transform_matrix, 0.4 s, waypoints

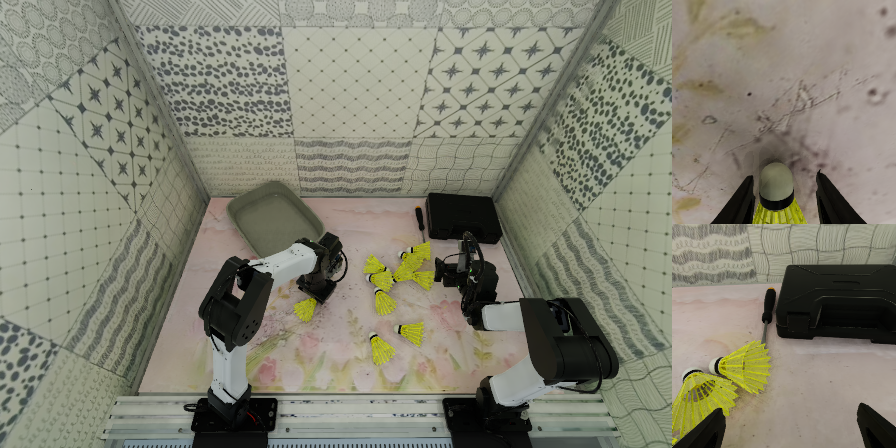R 396 -301 86, 92 2 -40, 1 -100 -1, 91. L 305 114 29, 2 -2 -100, -58 -81 0, 43. Camera -106 62 878, 63 0 -77, 0 -100 0
right matrix: 0.401 0.015 0.916 0.396 -0.004 -1.000 0.018 -0.301 0.916 -0.011 -0.400 0.086; gripper: 0.091
left matrix: 0.813 -0.581 0.023 0.305 -0.581 -0.814 -0.022 0.114 0.031 0.004 -1.000 0.029; gripper: 0.043

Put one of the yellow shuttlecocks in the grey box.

left matrix: 0.829 -0.559 0.017 0.305 -0.559 -0.829 -0.012 0.120 0.021 0.001 -1.000 0.013; gripper: 0.037
